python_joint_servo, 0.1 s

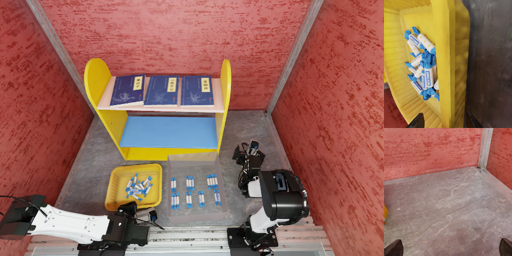R joints -1 91 15 62 11 6, 372 -344 115, 95 -21 -23, -23 -97 -5, 93. L joints -92 63 22 -55 -46 -8, 117 198 58, 71 5 -70, -70 -4 -72, 41. Camera -118 -62 887, 63 0 -77, -1 -100 -1
right.servo_j([-0.016, 1.586, 0.255, 1.090, 0.192, 0.104])
right.gripper.move(0.093)
left.servo_j([-1.599, 1.099, 0.377, -0.960, -0.796, -0.144])
left.gripper.move(0.041)

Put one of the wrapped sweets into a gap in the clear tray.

left.servo_j([-1.616, 1.107, 0.392, -0.981, -0.783, -0.176])
left.gripper.move(0.042)
